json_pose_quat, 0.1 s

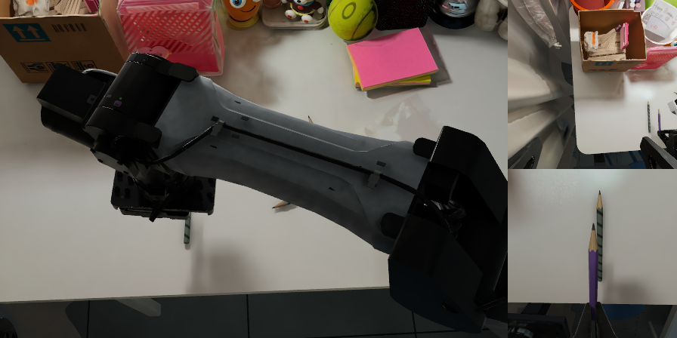R 190 131 79, -4 10 -99, -4 -99 -10, 6. L 273 352 308, 47 -2 -88, -2 -100 1, 95. Camera 0 -5 709, 35 6 -93, 2 -100 -6
{"right": {"position": [0.190, 0.131, 0.079], "rotation": [0.052, -0.998, 0.019, 0.020], "gripper": 0.006}, "left": {"position": [0.273, 0.352, 0.308], "rotation": [0.007, 0.970, -0.006, 0.242], "gripper": 0.095}}

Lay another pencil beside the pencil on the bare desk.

{"right": {"position": [0.180, 0.155, 0.057], "rotation": [0.036, -0.999, 0.015, 0.006], "gripper": 0.000}}
